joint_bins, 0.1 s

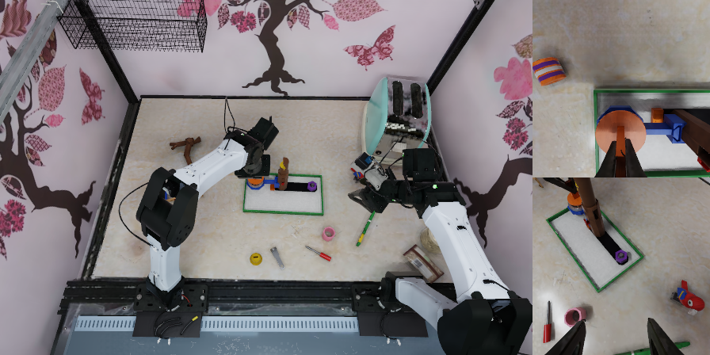R joints 2 62 50 -48 -30 -40, 258 -213 178, 43 51 -75, 76 -65 0, 56. L joints -34 113 88 -51 -6 -31, 363 75 88, 28 -5 -96, -4 -100 4, 7. Camera -120 42 918, 49 0 -87, 0 -100 0

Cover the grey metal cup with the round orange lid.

128 128 128 128 128 128 156 128 128 128 128 128 128 0
